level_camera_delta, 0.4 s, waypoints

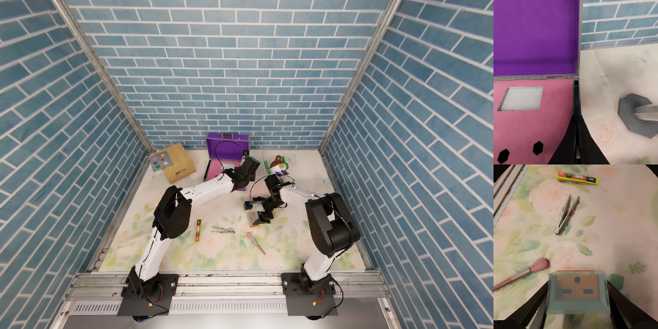R 37 756 313, -63 76 -15, -22 0 97, 73. L 3 688 534, 7 63 78, 100 -1 -9, 4. Camera 801, 1 77 64, 100 -1 0

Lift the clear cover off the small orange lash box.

R500500500500500500495 L501519500500500501497
